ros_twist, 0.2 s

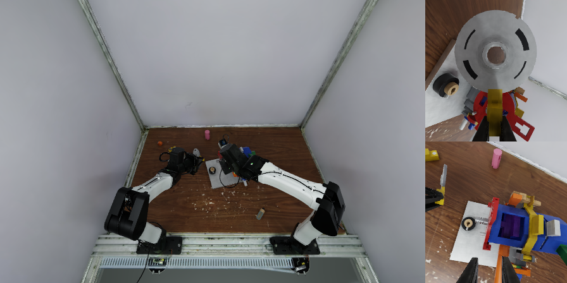R 327 -8 219, 69 19 -70, 40 -90 15, 26. L 380 126 143, 62 -61 -48, 53 -12 84, 13. Camera -130 49 910, 64 2 -77, 0 -100 -2

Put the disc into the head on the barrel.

right_twist: {linear: {x: 0.000, y: 0.000, z: 0.000}, angular: {x: -0.02, y: 0.00, z: -0.01}}
right_gripper: {position: 0.026}
left_twist: {linear: {x: -0.115, y: -0.044, z: -0.019}, angular: {x: -0.49, y: -0.22, z: -0.41}}
left_gripper: {position: 0.000}
